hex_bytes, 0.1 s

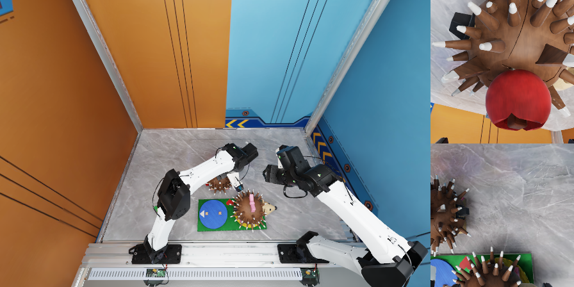R 227 645 376, -21 82 54, 96 27 -3, 55. L 33 720 455, -23 85 46, -86 5 -52, 85. Camera 884, 0 76 65, 100 1 0

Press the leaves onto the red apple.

8008008008008008006B07E087C8137DF8167171E2
